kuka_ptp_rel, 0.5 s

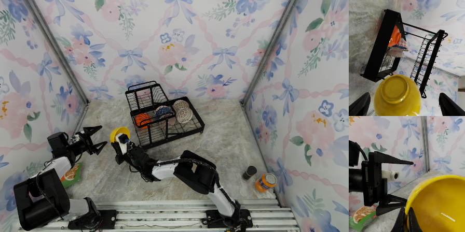R joints 65 125 73 53 11 11, 286 232 185, 59 81 1, 80 -57 -20, 5. L joints 28 78 34 13 68 -76, 338 306 180, 72 -67 -20, 33 7 94, 92. Camera -125 -42 895, 64 -2 -77, -1 -100 2

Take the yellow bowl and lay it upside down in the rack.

R: PTP_REL {A1 -0.05, A2 -0.03, A3 0.15, A4 0.11, A5 -0.10, A6 0.01}
R: GRIP(0.0)
L: PTP_REL {A1 0.05, A2 -0.11, A3 0.43, A4 -1.46, A5 -0.22, A6 0.86}
L: GRIP(93.0)
